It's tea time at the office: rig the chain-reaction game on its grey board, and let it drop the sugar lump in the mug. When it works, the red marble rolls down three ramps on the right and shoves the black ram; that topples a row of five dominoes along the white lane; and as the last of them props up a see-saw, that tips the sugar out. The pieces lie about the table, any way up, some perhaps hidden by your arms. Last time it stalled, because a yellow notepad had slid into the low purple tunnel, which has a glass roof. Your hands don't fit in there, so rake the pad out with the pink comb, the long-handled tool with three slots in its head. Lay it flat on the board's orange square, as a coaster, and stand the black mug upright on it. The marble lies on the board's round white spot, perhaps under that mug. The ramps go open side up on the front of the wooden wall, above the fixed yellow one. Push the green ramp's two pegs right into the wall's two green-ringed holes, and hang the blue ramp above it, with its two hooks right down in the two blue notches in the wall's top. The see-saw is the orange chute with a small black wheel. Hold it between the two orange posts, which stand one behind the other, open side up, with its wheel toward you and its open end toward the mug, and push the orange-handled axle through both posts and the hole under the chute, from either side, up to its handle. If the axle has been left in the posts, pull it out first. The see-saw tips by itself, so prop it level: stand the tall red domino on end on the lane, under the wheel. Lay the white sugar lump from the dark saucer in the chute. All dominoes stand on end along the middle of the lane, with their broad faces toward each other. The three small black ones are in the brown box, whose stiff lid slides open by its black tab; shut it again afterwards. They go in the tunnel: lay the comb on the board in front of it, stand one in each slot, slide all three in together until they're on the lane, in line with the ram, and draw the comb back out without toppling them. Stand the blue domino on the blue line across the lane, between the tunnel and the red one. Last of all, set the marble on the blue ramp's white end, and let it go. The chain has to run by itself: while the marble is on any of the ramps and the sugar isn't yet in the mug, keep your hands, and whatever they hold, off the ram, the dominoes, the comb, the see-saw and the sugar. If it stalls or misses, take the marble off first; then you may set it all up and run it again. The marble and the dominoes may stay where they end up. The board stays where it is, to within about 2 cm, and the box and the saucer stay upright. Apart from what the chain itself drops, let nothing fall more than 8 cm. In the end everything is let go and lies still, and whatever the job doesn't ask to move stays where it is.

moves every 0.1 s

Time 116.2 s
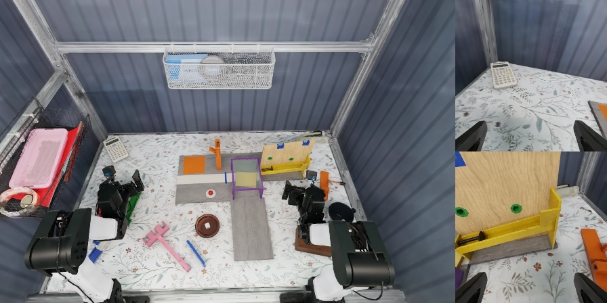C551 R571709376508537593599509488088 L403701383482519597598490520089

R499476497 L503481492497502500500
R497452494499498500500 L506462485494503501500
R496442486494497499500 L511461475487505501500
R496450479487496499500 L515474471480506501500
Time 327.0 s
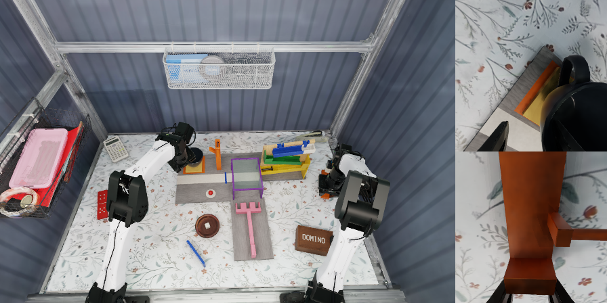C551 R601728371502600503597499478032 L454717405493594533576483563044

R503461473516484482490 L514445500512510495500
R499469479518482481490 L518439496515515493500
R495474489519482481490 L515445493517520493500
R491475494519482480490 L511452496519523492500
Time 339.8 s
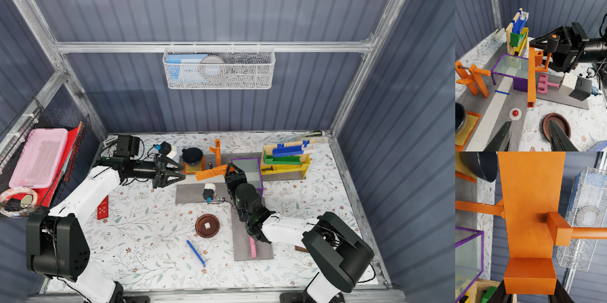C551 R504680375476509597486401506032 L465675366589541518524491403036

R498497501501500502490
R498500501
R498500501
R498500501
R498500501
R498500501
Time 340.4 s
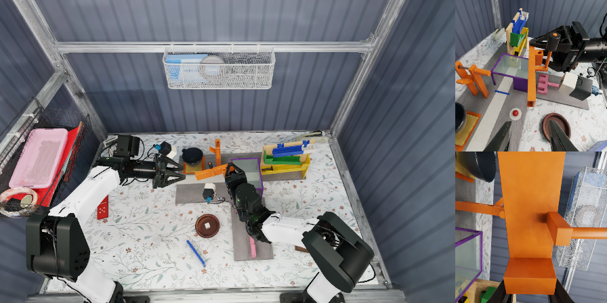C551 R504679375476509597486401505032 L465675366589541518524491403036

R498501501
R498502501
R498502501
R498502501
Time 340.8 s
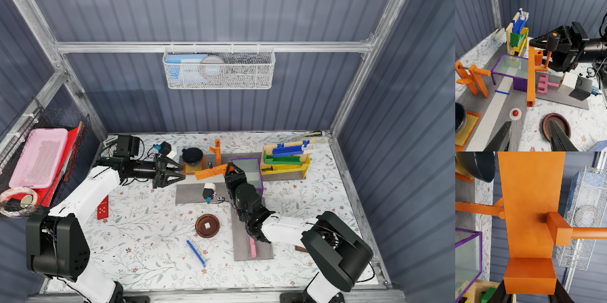C551 R504680375476508597487401505032 L465675366589541518524491403036

hold
hold
hold
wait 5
L509508503500499501500
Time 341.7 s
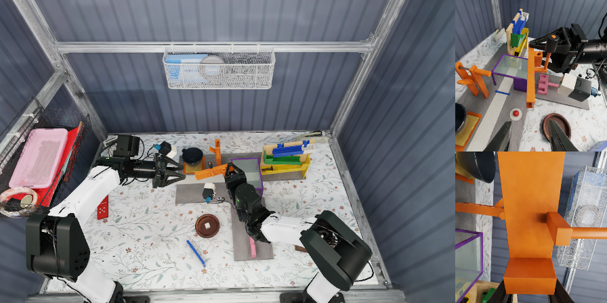C551 R504680376476508597487401505032 L465675366590541518524491403036

L516514507501499501500
L520519508501498502500
L515523508499497503500
L511524510498496504500
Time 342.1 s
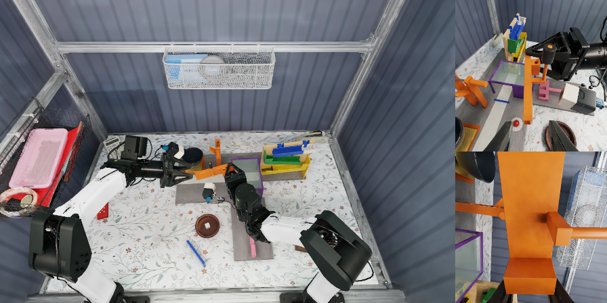C551 R504680376476508597487401505032 L472675367590539518522495403036

L510522510498496504500
L510521509498496503500
L508520507498496503500
L505520507498496503500
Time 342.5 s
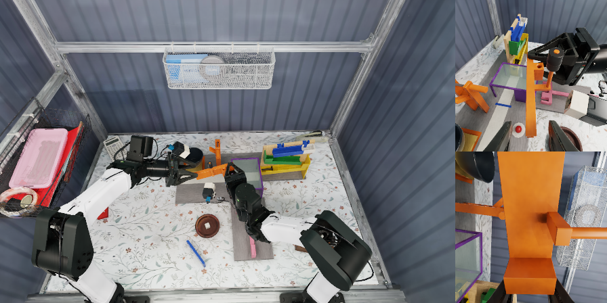C551 R504680376476508597488401505032 L475676368590539520523497403036

L504520504497497503500
L505519502496498503500
L506519500495498503500
L505520500495498503500
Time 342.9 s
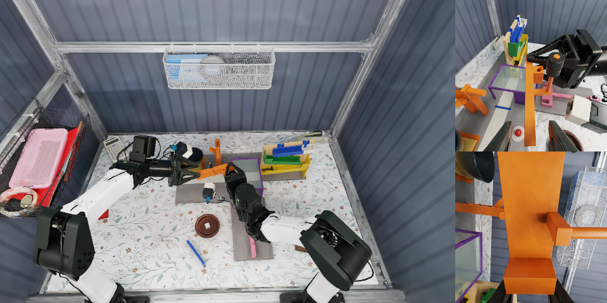C551 R504680376476508597488401505032 L478676368590538519522498402036

L503519501496498503500
L500520502496498503500
L499520502496497503500
L498520502496497503500
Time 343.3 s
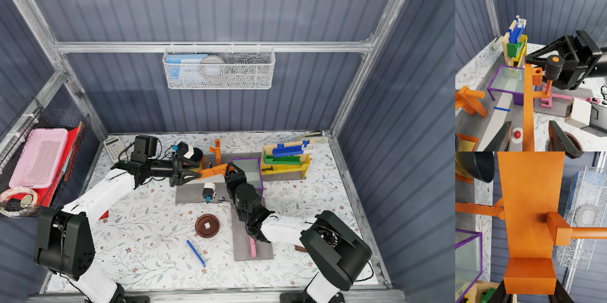C551 R504680376476508597488401505032 L478676368590538519522498402036

L498519502496497503500
L498518501496498503500
L498518501496498504500
L498518501496498504500
L498518501496498504500
L498518501496497503500
L498518502496497503500
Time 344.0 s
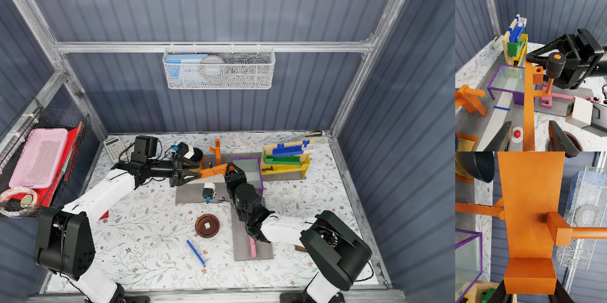C551 R504680376476508597488401505032 L478677368590539520522497403036

L499517501496498503500
L499514501497498503500
L499513501497498502500
L499512500497499502500
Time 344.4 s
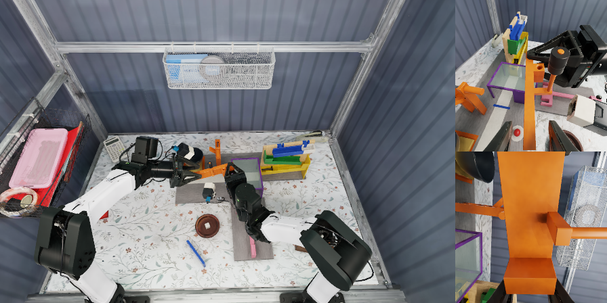C551 R504680376476508597488401505032 L478678368590539520523497403036

L499512500497499502500
L499512500497499502500
L499512500497499502500
L499512500497499502500
L499512500497499502500
L499511500497499502500
L499508500
L499505499
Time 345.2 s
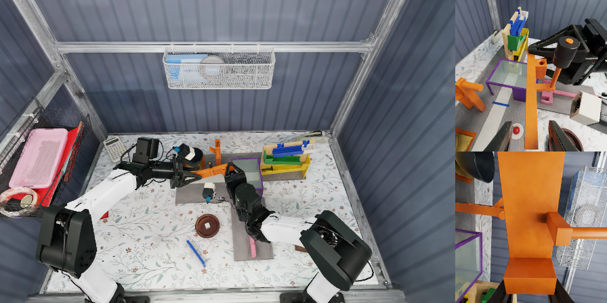C551 R504680376476508597488401505032 L478680369589541519523495403036

L500503499
L500502499
L500502499
L500502499
L500502499
L500502499
L500502499
hold
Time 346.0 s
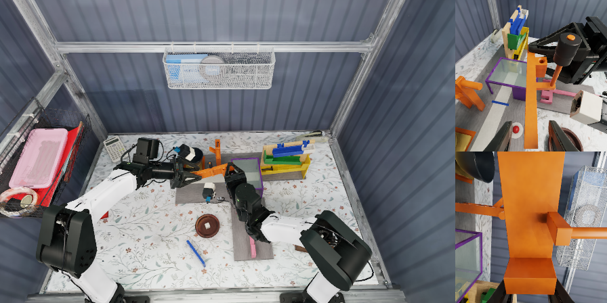C551 R504680376476508597488401505032 L478680368589541519524494403036

hold
hold
hold
L500500500500500500464
L500500500501500500464
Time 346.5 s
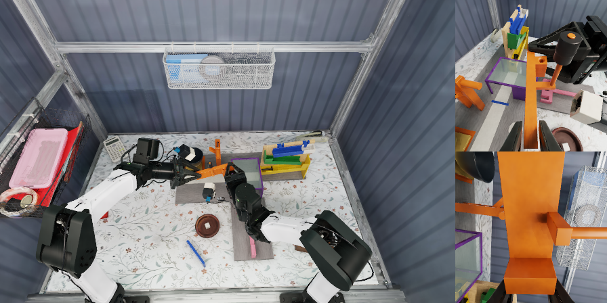C551 R504680376476508597488401505032 L478681368589542519524494403014

L500500500500500500485
L500500500500500500489
L500500500500500500489
L500500500501500500489
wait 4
R500500500500500499521
R500500500500500499521
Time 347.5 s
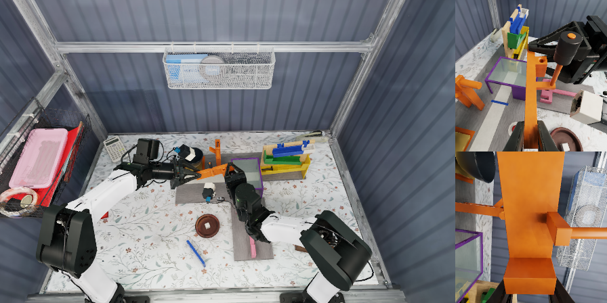C551 R504680376476508597487401505042 L478681368589542519524494403012

R500500500500500500520
L500496501
L501494501
L501494501
R506500486499501501500 L500494501
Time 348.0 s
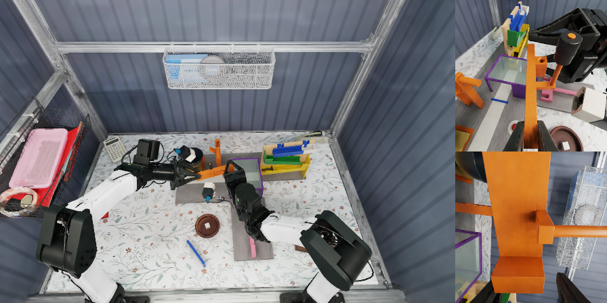C551 R504679376476508597488401505052 L478682368588543520524494403012

R511499472499502503500 L500494501
R515499464499502504500 L501494501
R510501466498502510500 L501495501
R505507474498502514500 L501494501
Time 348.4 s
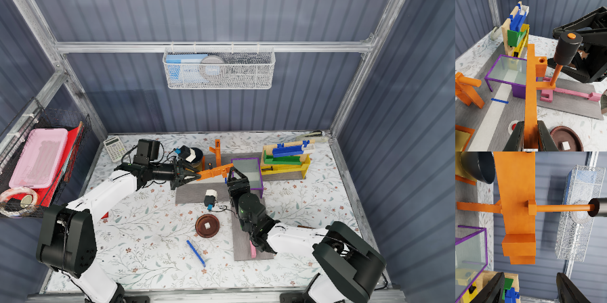C551 R506678367476507597493400505052 L478682368588543520524494403012

R499508489497502520500 L496493508509500501490
R496503500498503525500 L492493516518500502490
R497502511498505529500 L488492523525501504490
R499503514498506530500 L487491527529501504490
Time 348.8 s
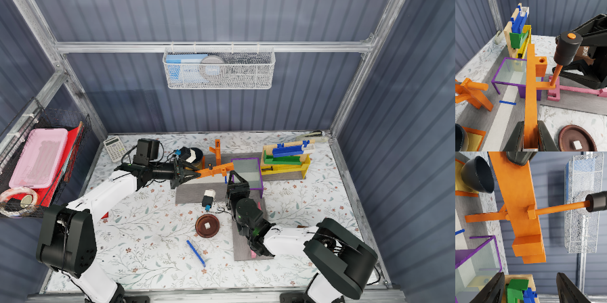C551 R504682367478505597512401508052 L477682371588542524522508403012

R498502514498506531495 L484490530531501505490
R498501513499505531495 L484491532532501505490
R497502513499505532495 L485494531532501506490
R498504512499504531500 L485494531532501506490
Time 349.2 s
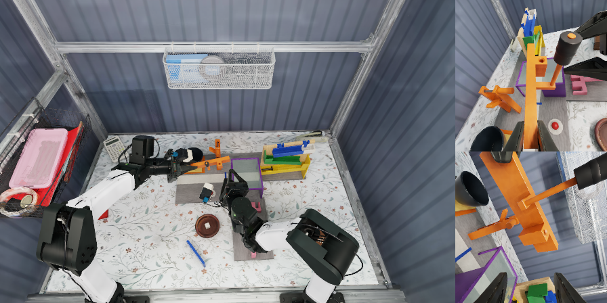C551 R502684371481502598538408509047 L474680378586538533519536409012

R497504512498504531500 L484494531532501506490
R497504511498504531500 L484493531533501506490
R497504512498505531494 L483492532533500505490
R498506512498505531494 L484492531533500505490
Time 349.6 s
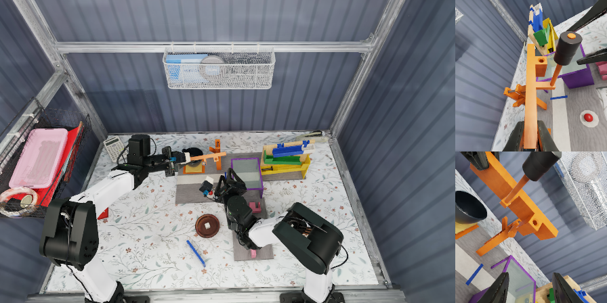C551 R500686374484500599559420510044 L471680384585533541515558420012

R497508511498504530494 L485490529532501505490
R497509511498504530500 L487488526532503504490
R497508511497504530500 L487483527532502504490
R497509511497504530500 L487478528533502504490
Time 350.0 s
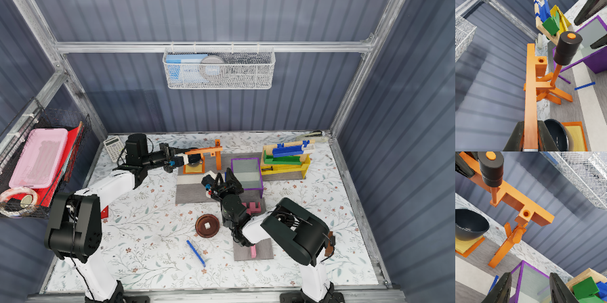C551 R498689378489499599580441508038 L467680393584525549510581442012

R497509511497504530500 L487477528533503504490
R497511511497505529500 L487476527533503504490
R497514511496505528500 L487476527534503504490
R497516511495505527500 L487477525533503504490
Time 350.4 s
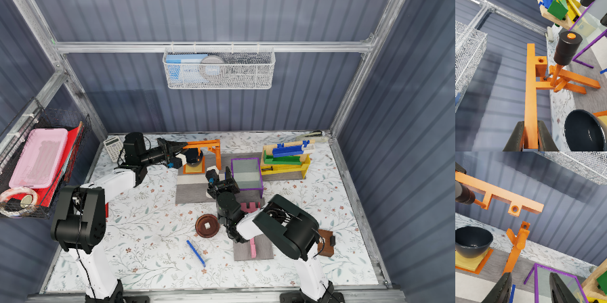C551 R496692382493498600594465506038 L464679400584515552505593464012

R495518510495503526500 L487478525533503504490
R493520509494501524500 L487479524531502504490
R494519507494500517500 L489479519526502503490
R496514508495500512500 L491484514519501502490
